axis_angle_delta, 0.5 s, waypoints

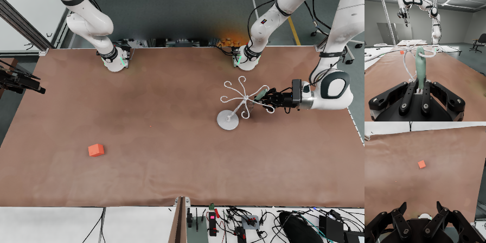R 531 -557 463, -10 3 -99, -4 -100 -3, 90. L 449 423 247, -23 -91 -34, -97 24 0, 17. Camera 823 30 933, -34 -2 -94, 0 100 -1

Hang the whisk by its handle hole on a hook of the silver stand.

right position: 0.0 0.0 0.0
left position: -0.2 0.7 0.2; rotation: -0.75 0.49 -0.45 0.4; gripper: 0.0
